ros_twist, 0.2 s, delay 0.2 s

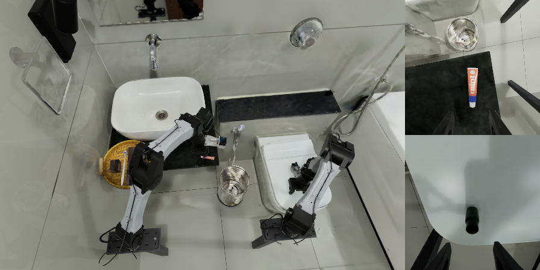R 225 -487 -225, -2 0 -100, -4 -100 0, 50. L 349 -3 68, -4 -25 -97, -99 16 0, 40. Camera -116 21 986, 52 -2 -86, -7 -100 -2

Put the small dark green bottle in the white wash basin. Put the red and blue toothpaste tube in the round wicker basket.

right_twist: {linear: {x: 0.001, y: 0.001, z: -0.036}, angular: {x: 0.00, y: 0.00, z: 0.00}}
right_gripper: {position: 0.045}
left_twist: {linear: {x: -0.005, y: -0.018, z: -0.036}, angular: {x: 0.00, y: 0.00, z: 0.00}}
left_gripper: {position: 0.039}
